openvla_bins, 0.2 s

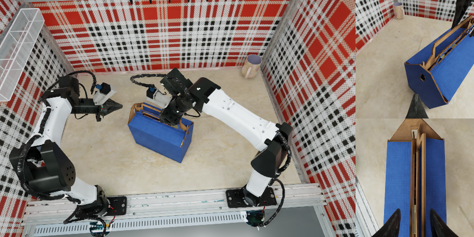R -50 -8 732, -48 29 82, 41 -75 51, 41. L -233 -48 766, 83 -2 56, 35 80 -49, 0. Camera 874, 0 -52 -86

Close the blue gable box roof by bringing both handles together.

128 132 131 125 143 117 113 128 128 128 128 128 128 0
